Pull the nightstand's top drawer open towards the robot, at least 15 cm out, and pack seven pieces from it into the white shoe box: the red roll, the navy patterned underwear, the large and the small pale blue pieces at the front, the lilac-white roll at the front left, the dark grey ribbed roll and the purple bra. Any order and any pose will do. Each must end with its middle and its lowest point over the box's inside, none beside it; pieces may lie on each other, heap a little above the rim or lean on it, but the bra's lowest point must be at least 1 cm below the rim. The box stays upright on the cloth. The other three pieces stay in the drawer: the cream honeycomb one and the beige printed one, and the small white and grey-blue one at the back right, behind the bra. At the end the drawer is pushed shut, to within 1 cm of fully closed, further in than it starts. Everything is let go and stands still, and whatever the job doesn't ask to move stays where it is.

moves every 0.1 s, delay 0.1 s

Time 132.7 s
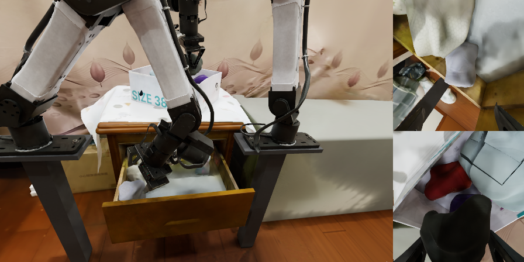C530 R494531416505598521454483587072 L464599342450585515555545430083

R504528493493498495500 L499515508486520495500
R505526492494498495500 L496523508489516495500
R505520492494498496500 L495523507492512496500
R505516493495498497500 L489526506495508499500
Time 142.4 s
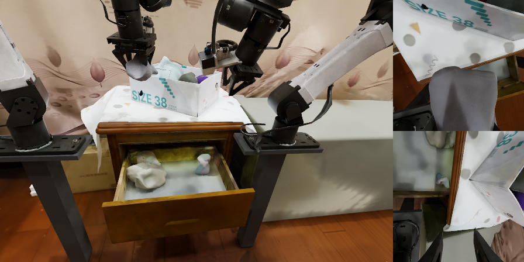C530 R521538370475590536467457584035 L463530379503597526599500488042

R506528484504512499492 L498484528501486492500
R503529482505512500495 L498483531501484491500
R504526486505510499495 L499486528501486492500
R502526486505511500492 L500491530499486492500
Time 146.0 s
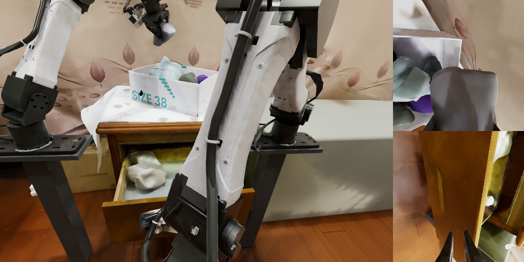C530 R501596317486573567483431571012 L466510458527587541525452584042

R503510507506501500500 L497515516497495499500
R504508508506500500500 L496515512497496499500
R505506509506500499500 L495514510498497500500
R506505510506500499500 L495512509498498500500
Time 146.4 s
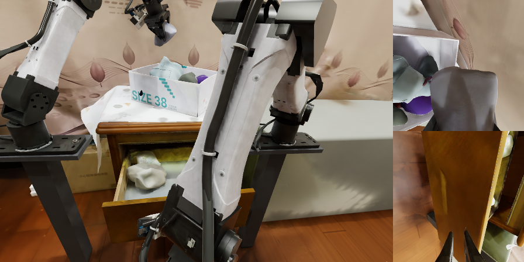C530 R500598316486572568483430570012 L466510460527587542521453585042

R506505511505500500500 L495513508
R506506511505500500500 L495513508
R506505511505500500500 L496512507
R506505510505500499500 L499510505
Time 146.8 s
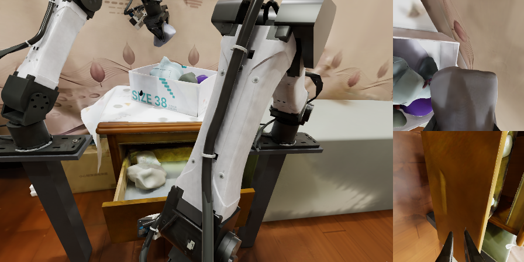C530 R500598316486571569483430569012 L465511461527587541520453586042

R505503508504500499500 L501507503
R504501506 L501503501
R503500504
R502500503
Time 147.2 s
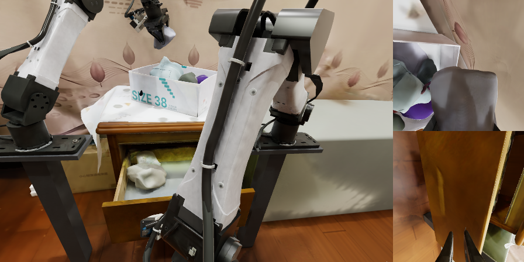C530 R501599318486569571483428567012 L465513463527587541520454586041

R501500502
hold
hold
L500498500
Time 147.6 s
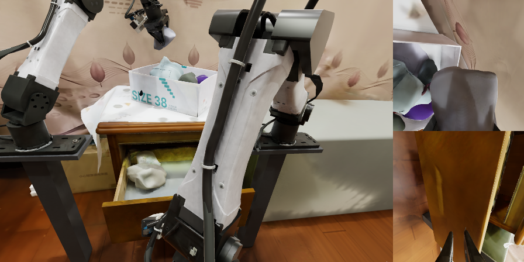C530 R501599318486568572483427566012 L465514463526588540520455587041

L500497500
L500497500
L500497500
L500497500
L500497500
L500497500
L500497500
L500498500
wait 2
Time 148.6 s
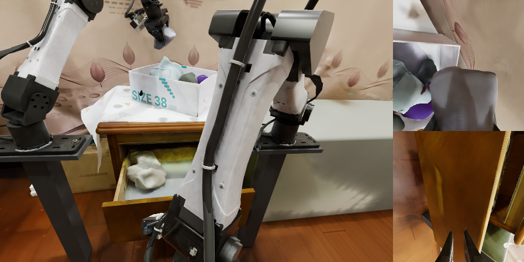C530 R501599319486568572483427566012 L465513463527587541520454586041

hold
R498509512 L500507499499500501500
R495517524 L499514499497500502500
R493521532 L499520498496500503500
R491513540 L499524499495500503500
R490504544 L499528499495500503500
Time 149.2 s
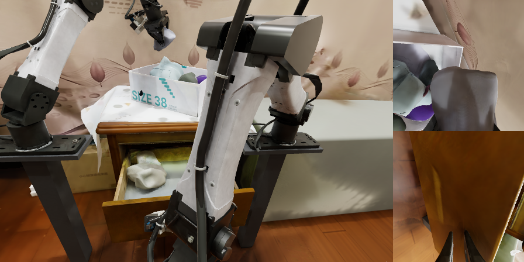C530 R501605324486570570484429568012 L465516462526589539520456587041

R490497551504499498500 L500529500495500503500
R487491551503499499500 L499531499495500504500
R485489548502498500500 L500529500496500504500
R484488545502497500500 L500531499495500504500
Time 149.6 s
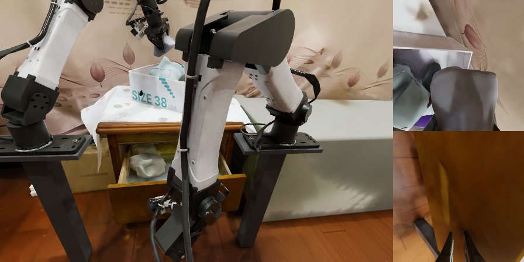C530 R500608339488570570484429569011 L465522462524590535521460589041

R484488545503497500500 L500531499496500503500
R483488546504497500500 L500533499496500503500
R483488546504497500500 L499533497496500503505
R483487547504496500500 L500529498497500503500
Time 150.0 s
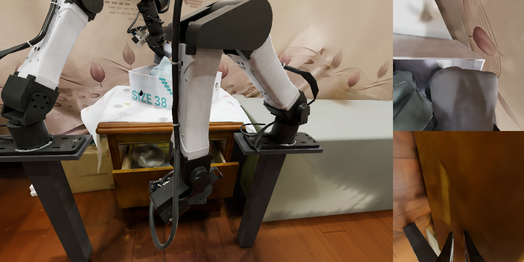C530 R497609355489571569484430570011 L465531462523592532522463590041

R483486548504496500500 L500527497497500503500
R483486548504496500500 L500525497498500503500
R483486549505496499500 L499529497498500503500
R483486549505496499500 L498532497498500503500
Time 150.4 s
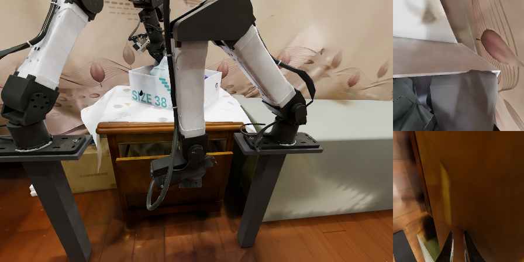C530 R495609369488572568485431571011 L465538462522593530522465591041

R485485539505496499500 L498525497
R487485529506496499500 L498523496
R488485521505497500500 L499522496
R487486519504498501500 L498520495
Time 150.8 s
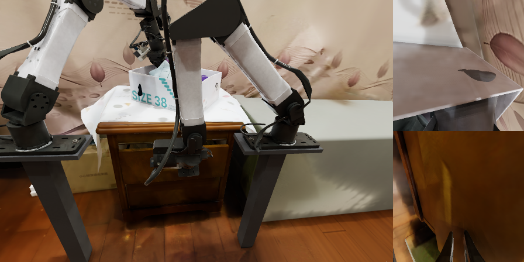C530 R494609377488572568481431570011 L465544463522593530522465591041

R487486521504500503500 L497516494498500503500
R487485520504500504500 L498512495
R487485518504500504500 L498511495
R487485517504501504500 L498511495499500502505
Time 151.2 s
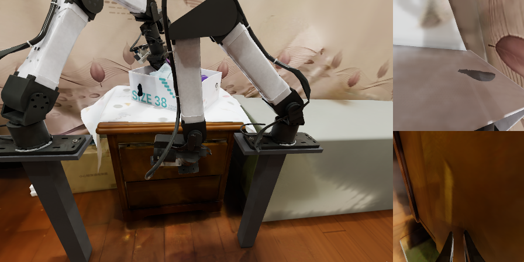C530 R493609380488573568477432569011 L465546463521593530522466591040

R487485518504502505500 L498511495
R487484518505503506500 L498509495
R488483518506504506500 L499508495
R488482518507504506505 L499507496499500502521
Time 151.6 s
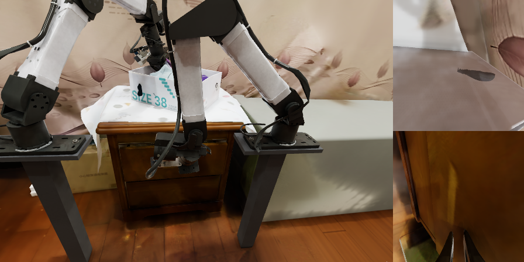C530 R493610380488574566475434571011 L465548462521593529522466591039

R488482518507504506505 L499507496499500502522
R488482519507504506500 L498506495499500502512
R488481519508505507500 L499505494
R487481519508505507500 L501500497
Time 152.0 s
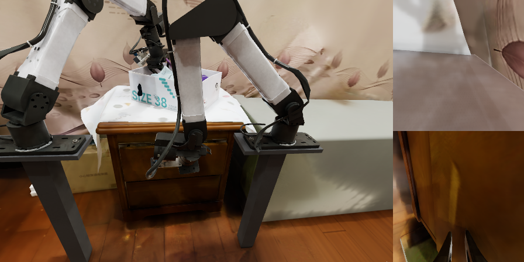C530 R493610380488575565475434571014 L464550461519594528522468592060

R487481519508505507500 L502496500
R489470508508505507500 L503485500
R491460497508505507500 L502475500
R489451488508504510515 L503458503504501498500
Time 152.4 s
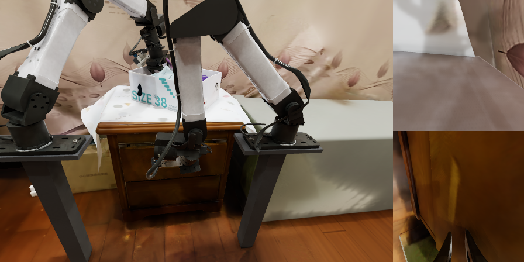C530 R495608380491574566473434570015 L463550461519594527522469593060

R484451479505503513515 L504444507507500497500
R484459478502503513522 L504439507509500496500
R484467481500504513516 L504439507510500495500
R482473484499504514507 L503445505510500495500
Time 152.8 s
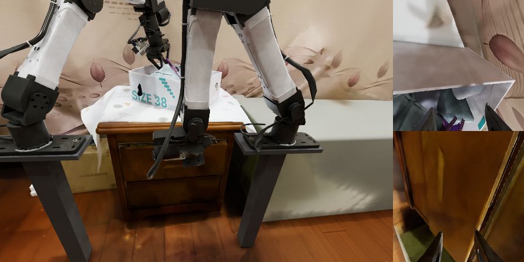C530 R497595375493569572472430565044 L464536461520593530522465591060

R480479487498503514500 L502459504508500496500
R479480488498503513516 L501465502506500497500
R481481489498502510516 L501468501505500497500
R481482488498502510508 L502467503506500497500
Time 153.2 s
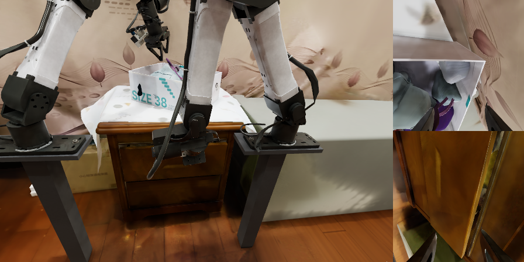C530 R498591372492569572475429565059 L464527462522591535521461590060

R480483489498501511500 L501470503505500497500
R481484489498501511500 L501473502505500497500
R482485490498501510500 L501478502504500497500
R482485491498501510500 L501481501503500498500
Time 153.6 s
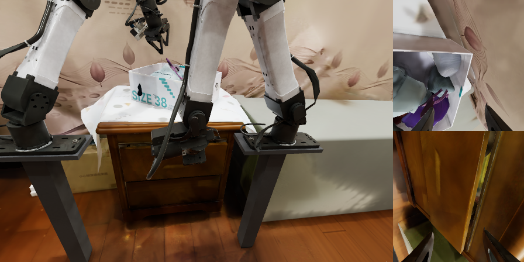C530 R497589371492569572475428565060 L464521462523590537521458588060

R481485491498501510500 L501479502504500498500
R481485490498501510500 L501480503504500497500
R481486490498501509500 L501485502503500498500
R481488492498501509500 L501487501
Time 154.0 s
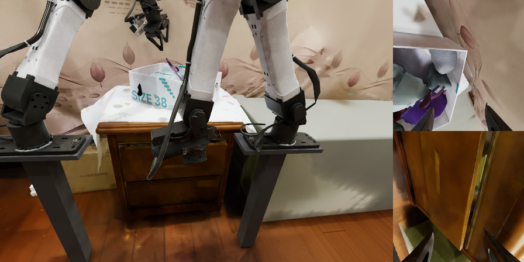C530 R498588370492568572476428565060 L464517462524589539520456587060

R481489493497501510500 L501489501
R482489493497501510500 L501491501
R482489493497501509500 L501491501
R483490494498501509500 L501494501
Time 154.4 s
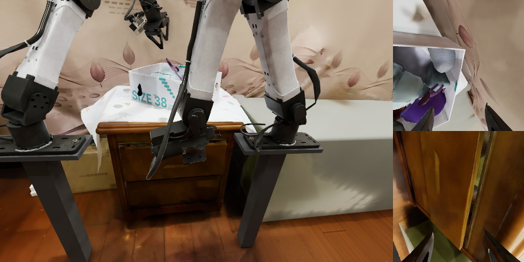C530 R496587369491569572477428566060 L464515462525588541520454587060

R485492494498501507500 L500498500
R491495496499500504500
R495498498
hold
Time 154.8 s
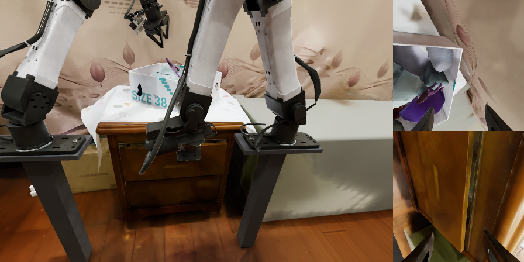C530 R493585368487569571482428567060 L464515462525588541520454587060

hold
hold
hold
hold
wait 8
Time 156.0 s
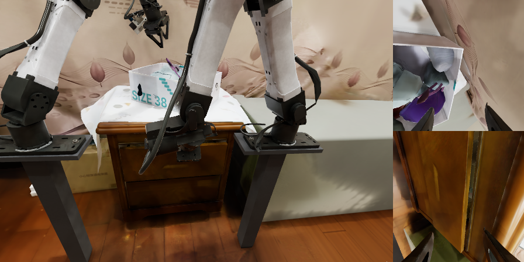C530 R493585368487569571482428567060 L464515462525588541520454587060

done
